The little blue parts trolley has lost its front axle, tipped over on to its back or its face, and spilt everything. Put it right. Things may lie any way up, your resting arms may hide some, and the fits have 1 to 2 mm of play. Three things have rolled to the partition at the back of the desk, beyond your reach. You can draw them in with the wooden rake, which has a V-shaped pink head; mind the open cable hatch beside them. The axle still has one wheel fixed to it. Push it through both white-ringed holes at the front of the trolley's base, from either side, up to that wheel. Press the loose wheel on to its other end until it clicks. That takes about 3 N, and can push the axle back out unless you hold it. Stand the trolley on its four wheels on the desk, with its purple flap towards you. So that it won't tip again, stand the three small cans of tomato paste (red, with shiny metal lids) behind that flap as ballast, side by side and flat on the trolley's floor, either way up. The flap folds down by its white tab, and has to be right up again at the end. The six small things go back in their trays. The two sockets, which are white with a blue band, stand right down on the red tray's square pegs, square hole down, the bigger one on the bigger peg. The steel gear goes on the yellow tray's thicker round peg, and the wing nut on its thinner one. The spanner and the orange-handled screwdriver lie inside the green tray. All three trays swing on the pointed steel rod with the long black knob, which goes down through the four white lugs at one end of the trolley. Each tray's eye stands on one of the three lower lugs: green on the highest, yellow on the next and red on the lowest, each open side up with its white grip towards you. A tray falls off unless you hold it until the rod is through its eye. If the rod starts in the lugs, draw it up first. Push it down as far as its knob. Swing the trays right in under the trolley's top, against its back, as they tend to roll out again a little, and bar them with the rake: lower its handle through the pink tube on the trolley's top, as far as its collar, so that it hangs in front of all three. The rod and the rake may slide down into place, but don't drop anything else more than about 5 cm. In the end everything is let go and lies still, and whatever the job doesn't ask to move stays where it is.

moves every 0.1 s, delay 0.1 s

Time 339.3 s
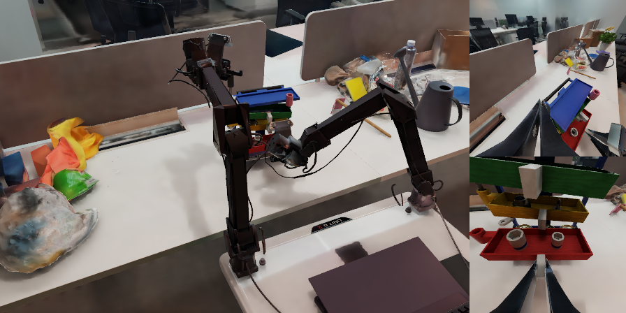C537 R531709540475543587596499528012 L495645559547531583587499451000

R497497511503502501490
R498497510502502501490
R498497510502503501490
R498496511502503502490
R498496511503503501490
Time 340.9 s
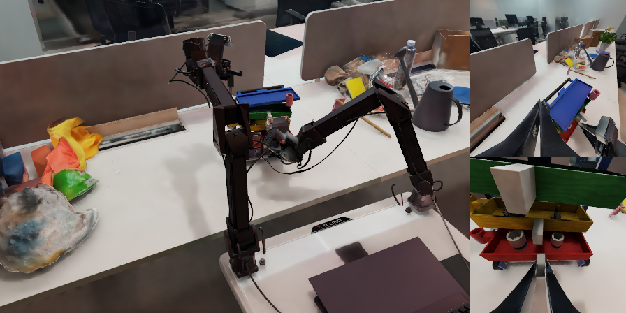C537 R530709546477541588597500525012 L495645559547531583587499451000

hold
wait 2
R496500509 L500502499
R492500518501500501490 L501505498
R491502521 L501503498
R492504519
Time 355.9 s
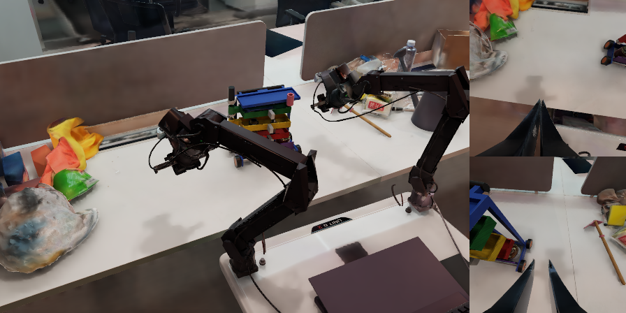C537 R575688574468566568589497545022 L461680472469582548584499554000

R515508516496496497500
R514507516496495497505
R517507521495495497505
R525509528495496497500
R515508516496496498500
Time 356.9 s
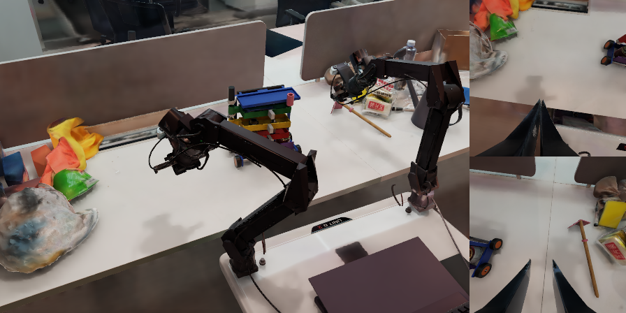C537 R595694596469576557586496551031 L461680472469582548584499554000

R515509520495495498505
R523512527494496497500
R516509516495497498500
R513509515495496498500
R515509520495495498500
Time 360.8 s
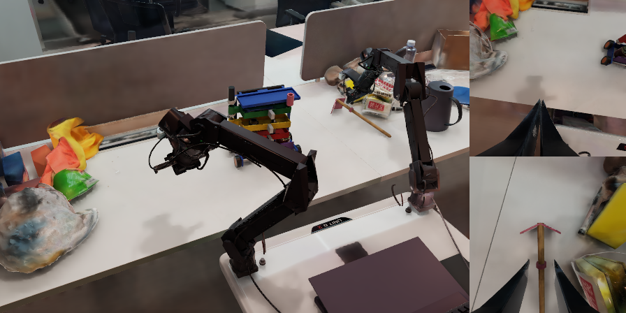C537 R616719632472591532576500565036 L461680472469582548584499554000

R496513506
R498509505
R498507505
R498506505
R497507504
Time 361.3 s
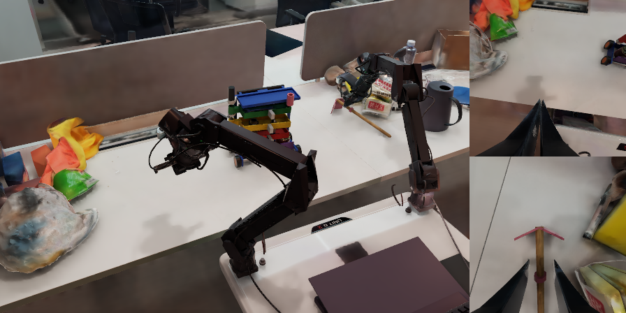C537 R615724633472591531576501565036 L461680472469582548584499554000

R498506505
R498504505
R499503504501501499464
R500500503501501499464
R500498503501500499478
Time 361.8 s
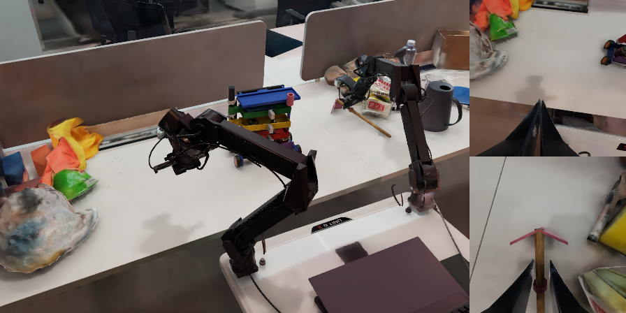C537 R614726633472591531576501565011 L461680472469582548584499554000

R500499502501500500489
R500499502501500500489
R499499501500500500489
hold
hold
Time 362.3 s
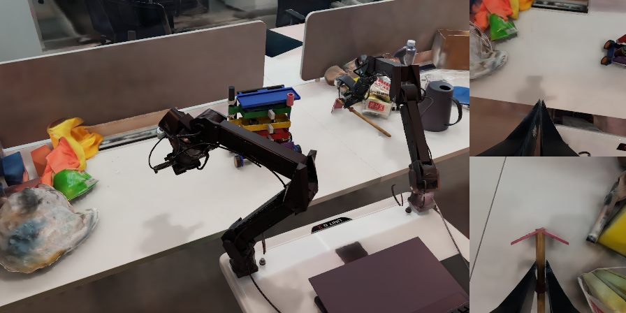C537 R614726634472591532576501565012 L461680472469582548584499554000

hold
hold
R498482497503501501490 L504480506503507499500
R495464495506502503490 L507460512505514498500
R490454492509502505490 L512461516506516498500
R486454491511502506490 L516476516505515497500
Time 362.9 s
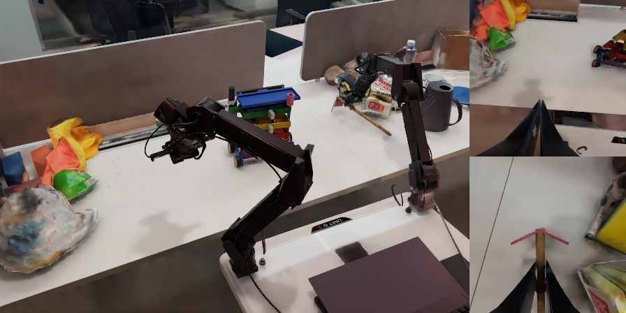C537 R613717632471589536577499564012 L462668476475579556590497544000

R483461487510502506490 L516484515504514497500
R487474491507502505490 L511489511503510498500
R487472492508502505490 L511491512503510498500
R486469488509502505490 L513490515504511497500
R484463486510503505490 L515487518505513497500
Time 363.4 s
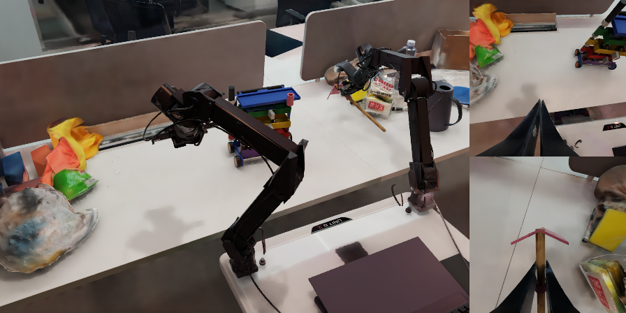C537 R606705625466582546579498562012 L466662483488576564596492528000

R489470493508503504490 L512491512503509498500
R487473492508502504490 L512493512503510498500
R487473487507503504490 L513492515504511497500
R485465485509504505490 L515490519505513497500
R489470491509503504490 L512493513504510498500
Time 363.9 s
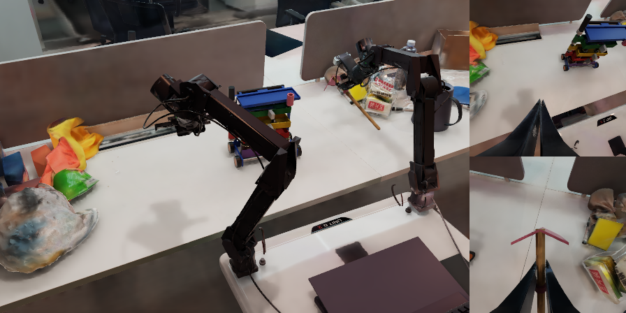C537 R599692619463574556581496559012 L471657490500572570599489511000

R488473490508502505490 L513494513504510498500
R487473487508503505490 L514493516504511498500
R485465485510504505490 L516492520505513498500
R488471491508503504490 L511494514504509498500
R488473490508502504490 L511494514505509498500
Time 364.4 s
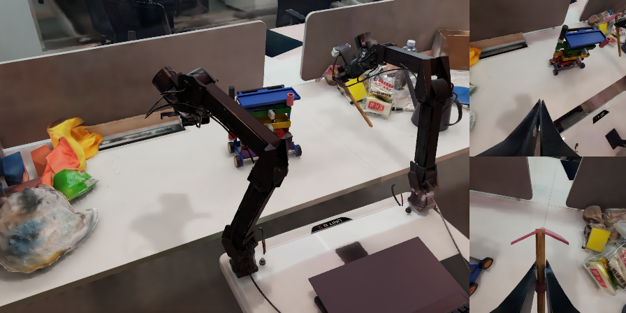C537 R591680612460565564582495557012 L476654497514568572599486494000

R488473487508503504490 L513493517505511499500
R486465485510504505490 L516492521506514498500
R487471490508503505490 L512494515505510499500
R489475490507503505490 L512495514505509499500
R488474487508504505490 L514494517505511499500
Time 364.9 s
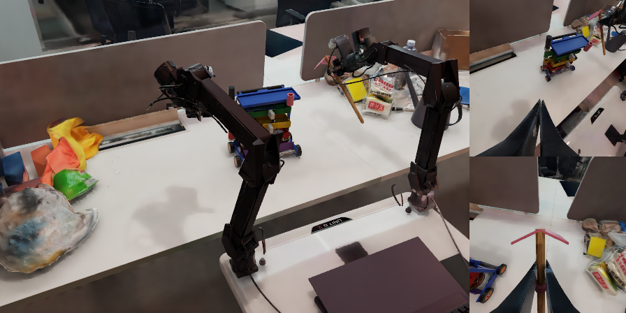C537 R586670605459557571584494554012 L481652505525563574597486479000

R486465484510504505490 L516494520506513498500
R488471489508503505490 L511495514504510498500
R490473490508504505490 L512495514505510498500
R487471487508504505490 L515495517505511498500
R485464484510504506490 L518496520506513498500
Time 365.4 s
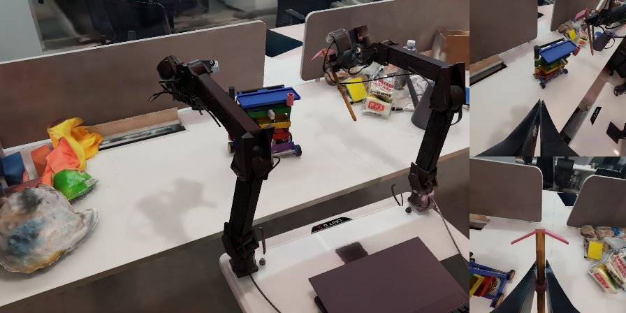C537 R579659598459548578586493550012 L486651513539557572591485462000

R489471489508503505490 L512496514505510499500
R491471490509504505490 L512496513505510499500
R488468487509505506490 L515495516505511498500
R484462483511504507490 L518496520506513498500
R490470489508504506490 L513497513505510498500
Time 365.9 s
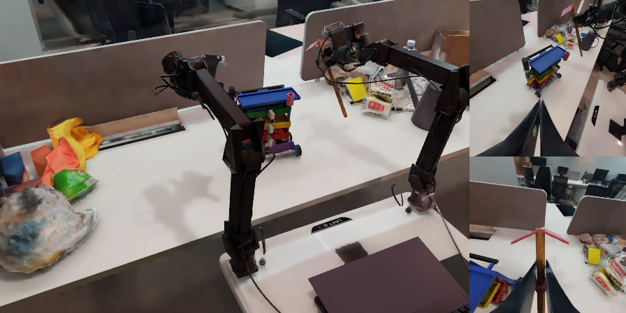C537 R571648590458536583588492548012 L492650521552552568584487447000

R492471489508504506490 L514497513505510498500
R489469486509504506490 L516497516505512498500
R485463482511504507490 L519498519506513498500
R491469488509504507490 L513499512505509498500
R492470489508505507490 L514498512505510498500
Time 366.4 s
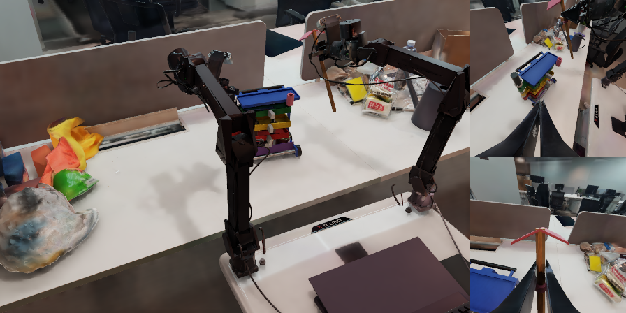C537 R564637583458524588589492545012 L499650529563547562574489433000

R489468485509505507490 L517498516506512498500
R484464481510505508490 L520501518505513498500
R490475488508504505490 L515500512504510498500
R491476489508504505490 L515500511505510498500
R488472486509504506490 L519502514505512497500
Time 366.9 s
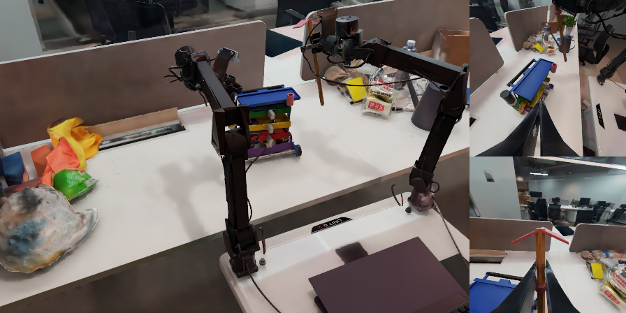C537 R558626576461511591591493540012 L505651536572542555563493422000

R484466481510504507490 L522504517505513497500
R490474487508504506490 L517503511504510498500
R491476487508505506490 L518505509504509498500
R489476485509505506490 L521507510505510497500
R487475483509504507490 L521510512505510497500
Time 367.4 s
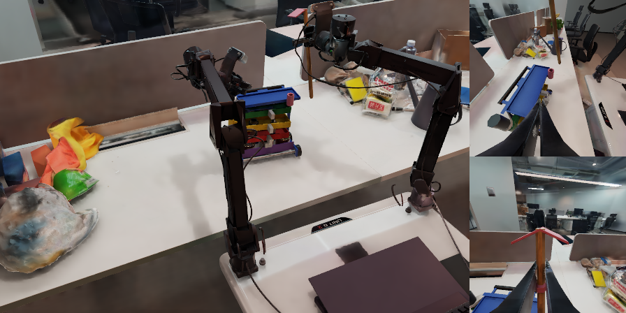C537 R549615568464497593593495536012 L513655544581537545549497413000

R491478487508503506490 L518508510504509498500
R496483492506503505490 L511503505503506498500
R496488493506503505490 L506499501502504498500
R495491492506503505490 L503497498
R494493492506502505490 L502497497
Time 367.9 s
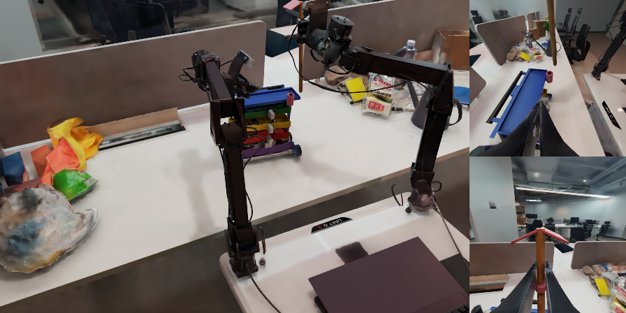C537 R545609563468485593595497532012 L517658547585535540542500409000

R496495493505502504490 L502498497
R497495494505502504490 L502498497
R497496494505502504490 L502498497
R496496494505502504490 L501498498
R497496494504502503490 L501499499
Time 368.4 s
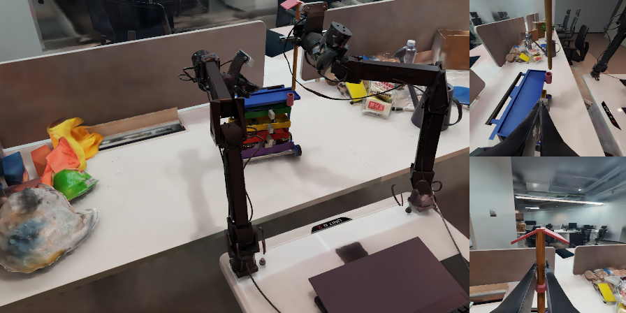C537 R542608560470476593595499530012 L518658547586534539542500409000

R499497497502501502490
R501498499
hold
hold
R502503500
R502506500
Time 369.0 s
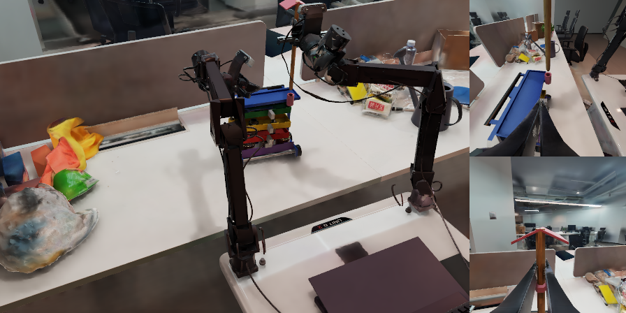C537 R542608559471475592596499530012 L518657547586534539541499409000

R502510500
R503509500
R504510500
R504510500
R504517499
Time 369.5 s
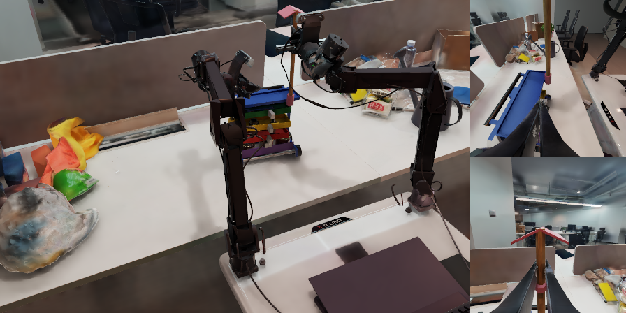C537 R541615559471475592596498529012 L518657547586534539541499409000

R503524499
R503530500
R503532500
R503533500501500503490
R502534500
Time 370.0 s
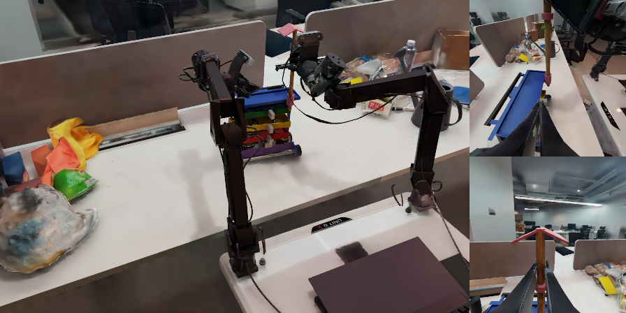C537 R542630559471475592596498529012 L518657547586534539541499409000

R501535500
R500534500
R500533500
R501530500
R501520499
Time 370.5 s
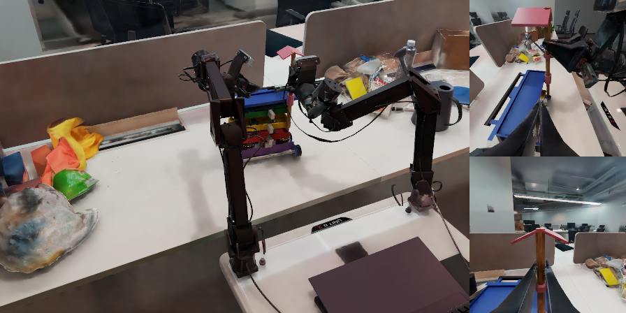C537 R542648559472475593596498529012 L518657547586534539541499409000

R501515499
R500513500
R499514500
R500511500
R500509499
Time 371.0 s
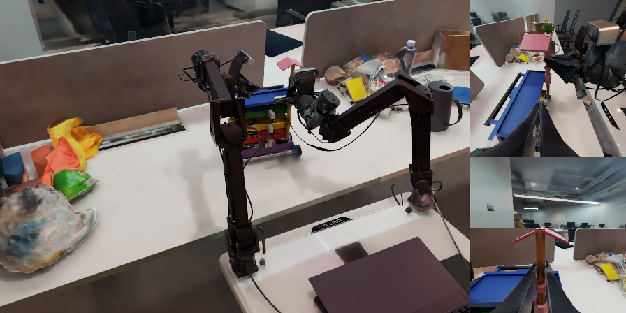C537 R542655559472475593596499528012 L518657547586534539541499409000

R500504499
R499504499
R499505499
R499507500
R500507500
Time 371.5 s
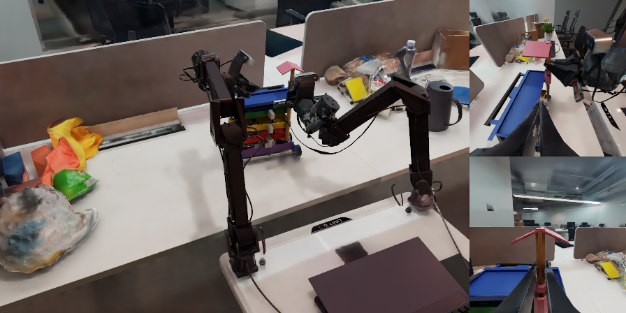C537 R542658559472475593596499528012 L518657547586534539541499409000

R500505499
R500502499
hold
hold
hold
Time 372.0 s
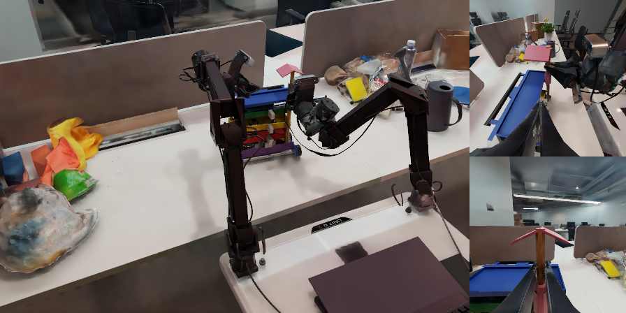C537 R543660559472474593596499529012 L518657547586534539541499409000

R499499499500499501529 L485502495499495501514
R499499500500499501529 L471503491498490503513
R499500500500499500523 L462503488497487504510
R500500500500500500505 L474502493498491504500
R503501492 L476506492498491504514
R506501485 L471509489497489504514
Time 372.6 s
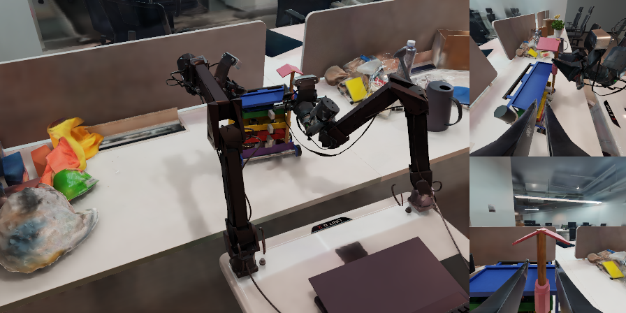C537 R542660558471474592595500530039 L506659543579537549553498415017

R508501480 L462509488496485505508
R510499480499502500500 L460508489497485505515
R510499480 L462509488496486505514
R510499482 L465509489496487505508
R508500489 L476507492497491504500
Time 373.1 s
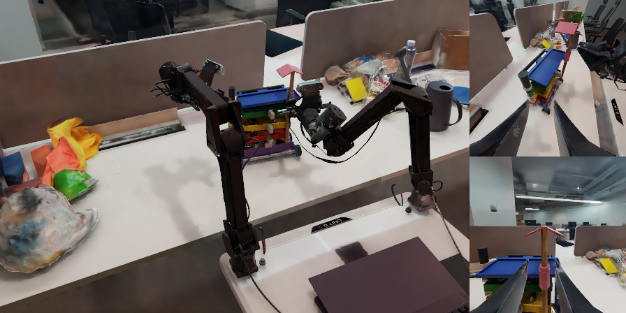C537 R545660548471474592595500530039 L489662537565544562570498429038

R505499496 L481506493498492503500
R503499500 L481506493498493503500
R502500500 L481505493498493503500
L484505494498494503500
R502500500 L487504495498495503500
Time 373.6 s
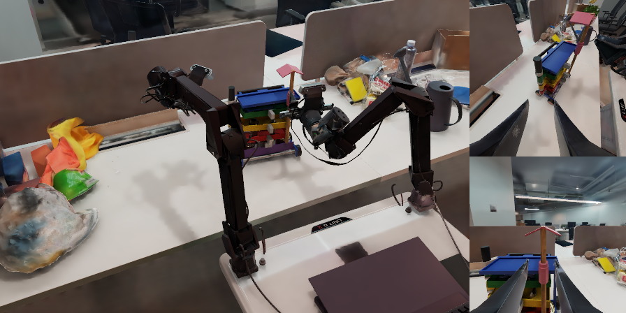C537 R546660547472474592596500529039 L481664535557547567577498436038

L489504496499496503500
L490504496499496502500
L491503497499496502500
L491503497498496502500
L491503497498496502500
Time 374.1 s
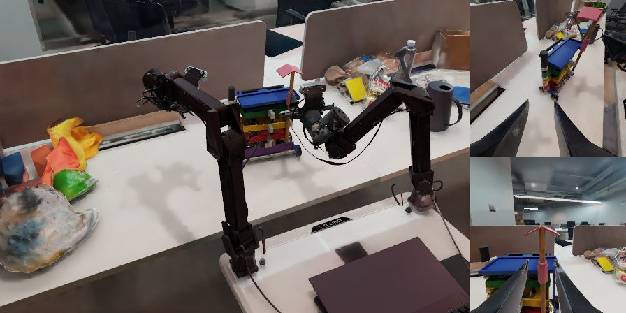C537 R546660547472475593596500529039 L477665533553548570580499440038

L493503497498497502500
L496502498499498502500
L498502498
L499502498
L499501498
